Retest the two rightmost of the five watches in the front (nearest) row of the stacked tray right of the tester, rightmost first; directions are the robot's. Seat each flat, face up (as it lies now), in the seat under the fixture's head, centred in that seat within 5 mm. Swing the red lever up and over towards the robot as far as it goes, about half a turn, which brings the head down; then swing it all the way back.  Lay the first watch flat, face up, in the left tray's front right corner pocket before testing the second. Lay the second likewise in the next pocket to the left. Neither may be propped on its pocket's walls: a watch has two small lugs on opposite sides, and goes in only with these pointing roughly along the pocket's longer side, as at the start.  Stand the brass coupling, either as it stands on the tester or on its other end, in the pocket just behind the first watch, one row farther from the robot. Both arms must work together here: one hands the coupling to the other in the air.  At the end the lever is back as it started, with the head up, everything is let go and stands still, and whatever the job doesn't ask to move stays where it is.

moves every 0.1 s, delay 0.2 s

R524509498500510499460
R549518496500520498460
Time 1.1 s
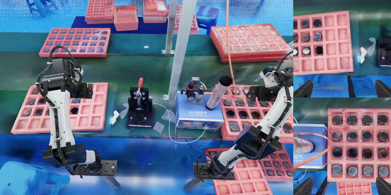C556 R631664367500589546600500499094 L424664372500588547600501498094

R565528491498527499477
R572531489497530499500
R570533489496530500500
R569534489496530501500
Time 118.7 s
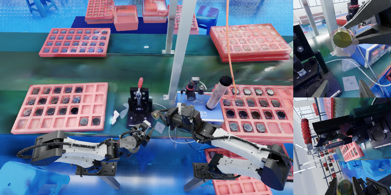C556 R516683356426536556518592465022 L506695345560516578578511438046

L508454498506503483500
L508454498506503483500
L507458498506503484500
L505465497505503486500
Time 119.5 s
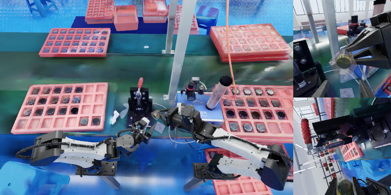C556 R516683356426536556518592465022 L508685345561505579579504438046

L501500498
L501502499
L501504500
L500504500
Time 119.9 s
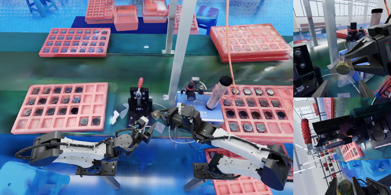C556 R516683356426536556518592465022 L508682345563502578578501437046

L500504500
L500504500
L500504500
L500504500
L500504500
L500504500
L500504500
L500504501
L499504501
L504504506
L507504511
L509502514
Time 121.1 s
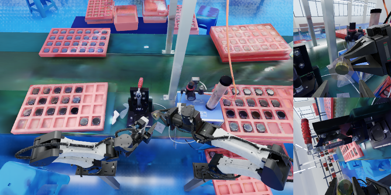C556 R516683356426536556518592465022 L509682345563502577577501437046

L508495510
L509488507501501495500
L509487506502501494500
L509487508502500494500
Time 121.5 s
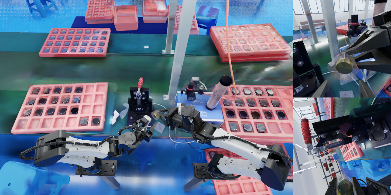C556 R516683356426536556518592465022 L510686348562507578578505437046

L508486509502500494500
L508485509502500494500
L508484509502501494500
L506486506502501495495
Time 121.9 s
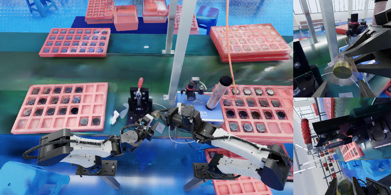C556 R516683356426536556518592465022 L512687350562507578578504438046

L505487503502501495506
L504487501502501495500
L503488502502500495506
L503487502502500495500
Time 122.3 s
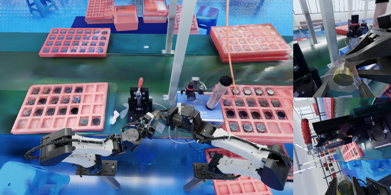C556 R516683356426536556518592465022 L513686352562507578578504437044

L503487502502500495500
L502489501502500496500
L501493501501500497500
L500497501
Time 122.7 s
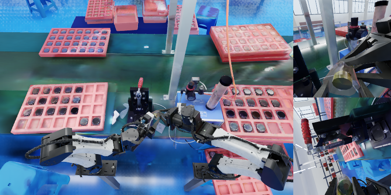C556 R516683356426536556518592465022 L514685352563504578578502437043

hold
hold
hold
hold
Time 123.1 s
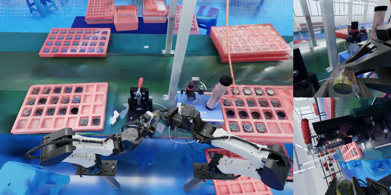C556 R516683356426536556518592465022 L514683352563502578578501437043

L500501500500500501504
hold
L500501500500500501504
L500501500500500501504
hold
L500502500500500501504
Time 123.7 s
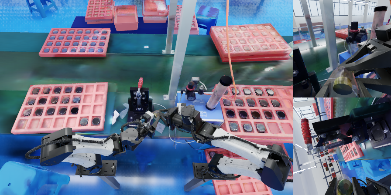C556 R516683356426536556518592465022 L514683352563502578578501437038

hold
L500502500500500501504
hold
L500502500500500501504
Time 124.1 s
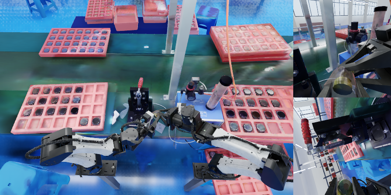C556 R516683356426536556518592465022 L514683352563502578578501437034

hold
L500501500500500501504
hold
L500501500500500500504
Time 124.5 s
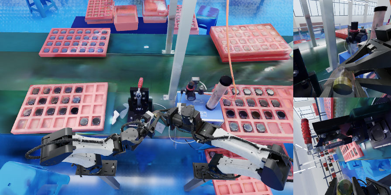C556 R516683356426536556518592465022 L514683352563502578578501437030

hold
L500501500500500500504
hold
L500500499500500500504
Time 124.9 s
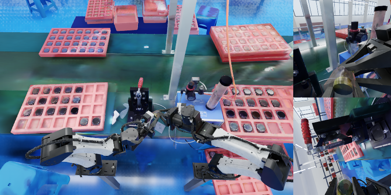C556 R516683356426536556518592465022 L514683352563502578578501437026

hold
hold
hold
hold
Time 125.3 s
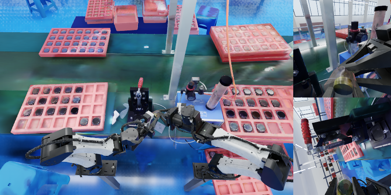C556 R516683356426536556518592465022 L514683352563502578578501437025

hold
R500500500500500500528
R500500500500500500528
R500500500500500500517
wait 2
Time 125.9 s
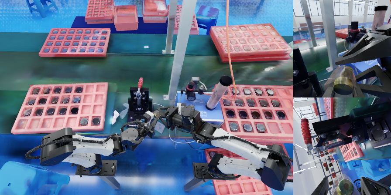C556 R516683356426536556518592465049 L514683352563502578578501437025

hold
R509501495499499499500 L487510494498500504500
R519503490498498497500 L474519487497500509500
R527503487497498497500 L462526484493501512500
R530505486496498495500 L459530484489502513500
R528502489497499496500 L458530492486502514500
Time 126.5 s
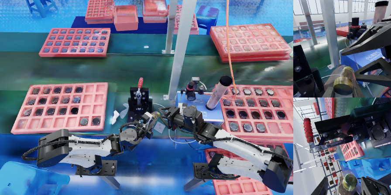C556 R518682355425534556517593466049 L510685350563506577577504437025

R526498491498500498500 L458534497483502515500
R518502494 L456536498480505516500
R510506495498500497500 L458535495477508515500
R504513497496499496500 L456520497479508511500
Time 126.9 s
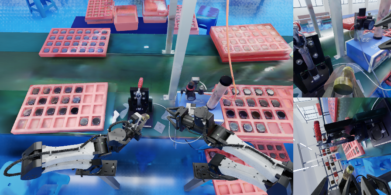C556 R526677353425532558515594468049 L496687350562518577577505437025

R503514498496499496500 L456505500481507507500
R502512498497500496500 L456499503485506506500
R503511499497500496500 L459500503487508507500
R502509500498500497500 L452510510484501511500
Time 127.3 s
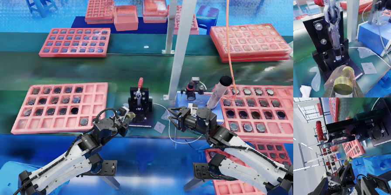C556 R528677352424532557515593468049 L477691356555536575580502441025

R502506500 L443517517481493515500
R501504500 L443520523477490517500
L444521527476489518500
L448521528475489518500
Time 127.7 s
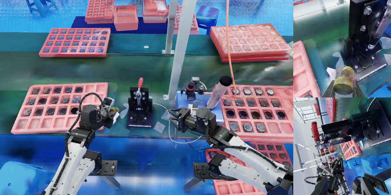C556 R528679351425535556518592466049 L455693364537555574588503453025

L448522529475488519500
L444523528474486521500
L441522527474484522500
L451523528477488518500
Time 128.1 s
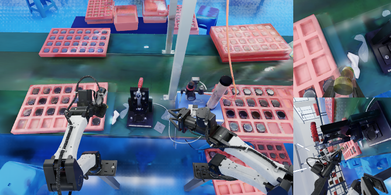C556 R528679351425536556518592466049 L439701376516580558593507464025

L463525527479491513500
L475529515482495508500
L482531504483496504500
L488529494485497503500
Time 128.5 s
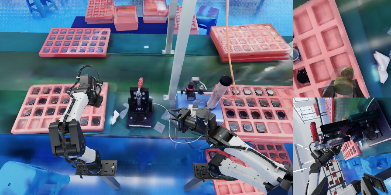C556 R528679351425536556518592466049 L427709389498592539595515472025

L492525492487498502500
L495515492491499501500
L496507493494499501500
L496502494496499501500
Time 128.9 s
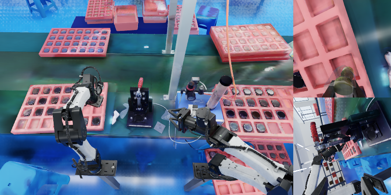C556 R528679351425536556518592466049 L425718390495596527595513472025

L496501494496499501500
L496501494496499501500
L496501494496499501500
L496502494497499501500
L497503494497500501500
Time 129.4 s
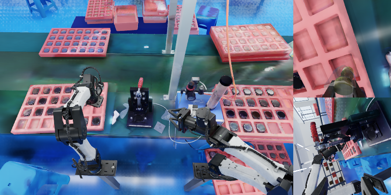C556 R528679351425536556518592466049 L424719390495596526595513472025

L498502496
L500502497
hold
hold
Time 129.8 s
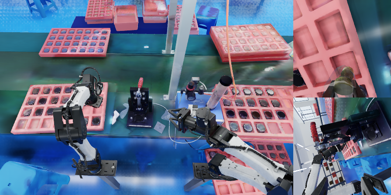C556 R528679351425536556518592466049 L423719389494597524595513472025

hold
L499508500502499503500
L498514499504498506500
L499515498504498506500
L499514500505498506500
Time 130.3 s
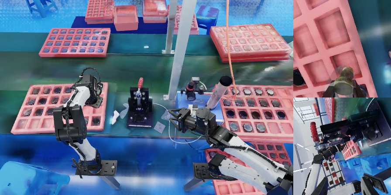C556 R528679351425536556518592466049 L423720388493597523595514472025

L500507506508498505500
L500506507509498505500
L500506505509497505500
L501501506508497504500
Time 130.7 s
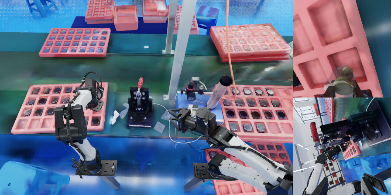C556 R528679351425536556518592466049 L422726386487597522594519472025

L502500507507498502500
L502499507506498501500
L502502504504498500500
L503503502503498500520
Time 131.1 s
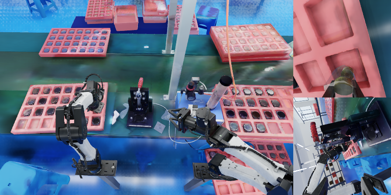C556 R528679351425536556518592466049 L421728386484596524593523472025

L503503502503498500520
L503503502503498500514
L503503501503498500500
L503503501502498500500
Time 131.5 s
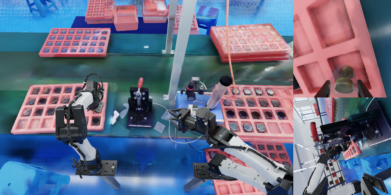C556 R528679351425536556518592466049 L421728387484595525593523473041

L503503500502498500500
L503502500
L502502500
hold
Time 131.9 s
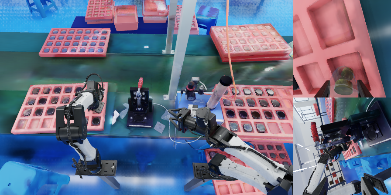C556 R528679351425535556518592466049 L421729387483595526593524474041

L500498501
L500498501
hold
hold
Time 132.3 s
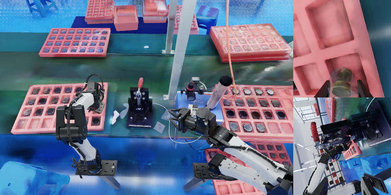C556 R528679351425535556518592466049 L422729387483595526594524475041

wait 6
L500491501503500500500
L500484503506500500500
L507481497505503496500
L514482491503505492500
L512478476501505485500
L507473462499504478500
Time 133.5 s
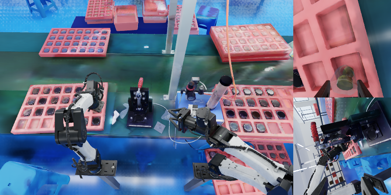C556 R528679351425535556518592466049 L422724388483593532594525476041

L499470457500502477500
L495470458501501478500
L497477467501502482500
L496481475501501485500
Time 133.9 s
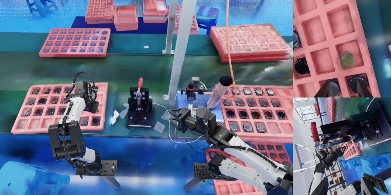C556 R528679351425535556518592466049 L419714380495592538597513480041

L501488486501502489500
L506491494501504492500
L509492500502505494500
L508492502502505495500
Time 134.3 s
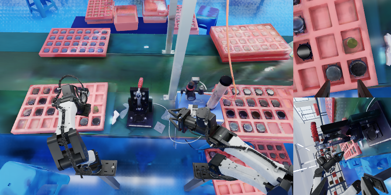C556 R528679351425535556518592466049 L415710373503592538599503485041

L506492502502504496500
L506492502502504496500
L504492502502503497500
L502494502
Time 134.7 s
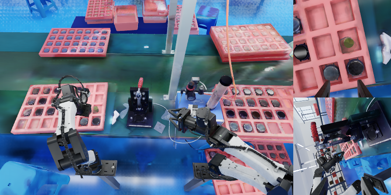C556 R528679351425535556518592466049 L417709372506592538598501482041

L501497500
hold
hold
hold
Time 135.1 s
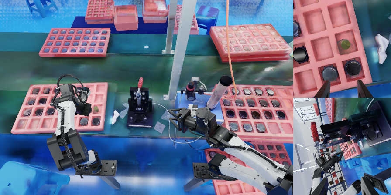C556 R528679351425535556518592466049 L418707373509592539598499480041

hold
hold
hold
hold
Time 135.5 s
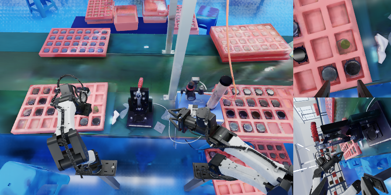C556 R528679351425535556518592466049 L418707373509592539598498480041

hold
hold
hold
hold
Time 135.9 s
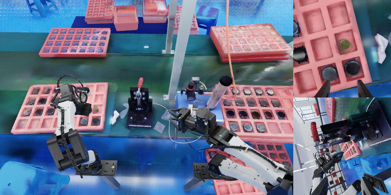C556 R528679351425535556518592466049 L418707372509592539598499480041

hold
hold
hold
hold
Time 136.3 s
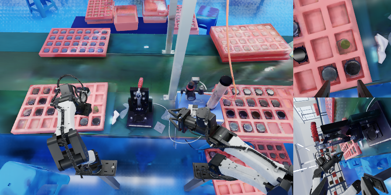C556 R528679351425535556518592466049 L418707372509592539598499480041

done
